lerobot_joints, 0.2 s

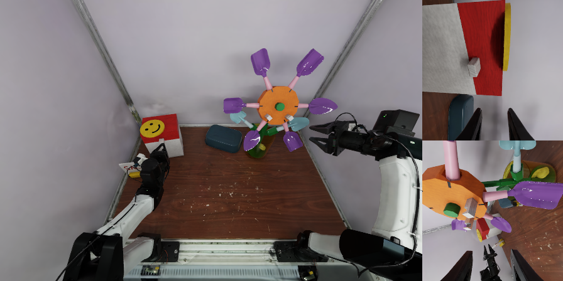R joints -26 78 99 -67 -51 50, 330 -316 384, 72 52 -47, -39 -26 -88, 42. L joints -5 68 27 36 -9 -90, 387 296 223, 99 7 -9, 10 0 100, 33. Camera -49 63 800, 64 1 -77, 0 -100 -1
{"right_j1.pos": -26.3, "right_j2.pos": 78.4, "right_j3.pos": 98.8, "right_j4.pos": -67.2, "right_j5.pos": -51.1, "right_j6.pos": 50.0, "right_grip.pos": 45, "left_j1.pos": -5.1, "left_j2.pos": 67.9, "left_j3.pos": 27.3, "left_j4.pos": 35.7, "left_j5.pos": -9.5, "left_j6.pos": -89.6, "left_grip.pos": 36}

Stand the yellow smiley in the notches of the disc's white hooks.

{"right_j1.pos": -26.6, "right_j2.pos": 78.9, "right_j3.pos": 98.0, "right_j4.pos": -69.2, "right_j5.pos": -52.1, "right_j6.pos": 49.7, "right_grip.pos": 44, "left_j1.pos": 2.3, "left_j2.pos": 71.8, "left_j3.pos": 26.7, "left_j4.pos": 45.6, "left_j5.pos": -12.4, "left_j6.pos": -89.1, "left_grip.pos": 35}
